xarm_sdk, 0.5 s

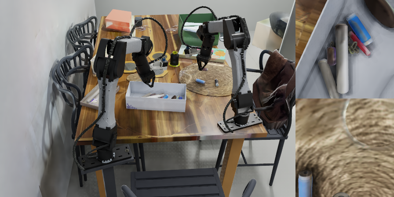R 410 -322 67, 6 10 -99, 70 -71 -3, 16. L 297 19 112, 8 -32 -95, -100 -5 -7, 33. Camera -790 398 873, 76 -26 -60, -33 -95 -1
right.set_servo_cartesian([409.5, -322.0, 66.8, -178.2, -6.4, 44.5])
right.set_gripper_position(143)
left.set_servo_cartesian([296.5, 19.4, 111.8, -176.0, -18.6, -88.6])
left.set_gripper_position(300)

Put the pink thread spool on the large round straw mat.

right.set_servo_cartesian([422.2, -336.4, 73.6, -180.2, -8.0, 44.1])
right.set_gripper_position(105)
left.set_servo_cartesian([296.8, 19.1, 112.2, -176.0, -18.6, -88.6])
left.set_gripper_position(293)
